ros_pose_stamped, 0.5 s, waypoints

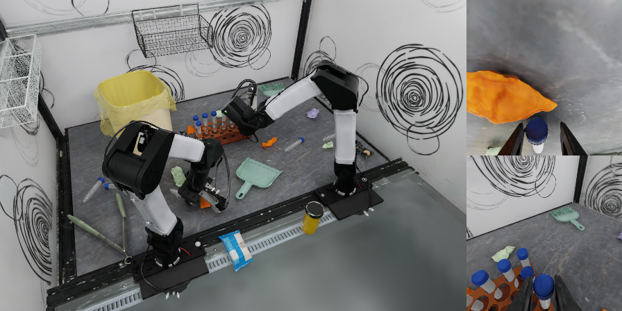R 387 -135 144, 84 -47 -28, -51 -85 -9, 20. L 162 182 19, 20 17 -97, -61 79 1, 35. Camera -439 297 792, 66 -29 -69, -40 -92 0
right_pose: {position: {x: 0.3869, y: -0.1347, z: 0.1441}, orientation: {x: 0.763, y: -0.239, z: 0.587, w: 0.127}}
right_gripper: {position: 0.0202}
left_pose: {position: {x: 0.1625, y: 0.1815, z: 0.0191}, orientation: {x: -0.317, y: 0.939, z: 0.047, w: 0.122}}
left_gripper: {position: 0.0345}

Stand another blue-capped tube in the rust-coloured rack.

right_pose: {position: {x: 0.3918, y: -0.1288, z: 0.1017}, orientation: {x: 0.773, y: -0.227, z: 0.575, w: 0.144}}
right_gripper: {position: 0.0062}
left_pose: {position: {x: 0.1656, y: 0.1778, z: 0.0165}, orientation: {x: -0.321, y: 0.938, z: 0.044, w: 0.124}}
left_gripper: {position: 0.0067}
